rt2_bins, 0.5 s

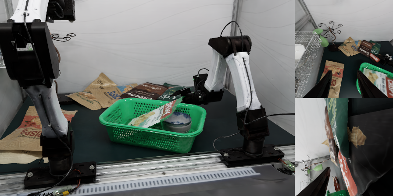R 464 -168 35, 75 53 -39, -32 -23 -92, 58. L 277 293 440, 85 -4 -52, -5 -100 0, 56. Camera -674 168 507, 92 -16 -36, -17 -98 0

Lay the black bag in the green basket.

0 129 128 136 126 119 131 102 128 128 128 128 128 128 93
